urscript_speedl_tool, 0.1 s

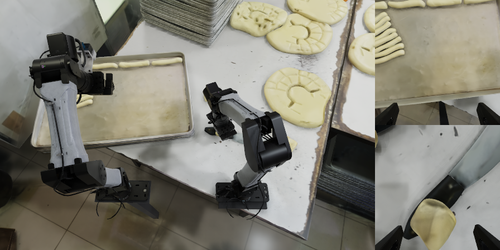R 130 865 420, 13 99 5, 45 -2 -89, 85. L -303 609 452, 1 88 47, 100 -1 -1, 94. Camera 925, -1 89 46, 100 1 0

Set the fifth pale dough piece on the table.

speedl(in_tool([0.000, -0.003, 0.023, 0.05, -0.03, -0.04]), a=5) # right
rq_move(55) # right
speedl(in_tool([0.000, 0.000, 0.000, 0.00, 0.00, 0.00]), a=5) # left
rq_move(0) # left
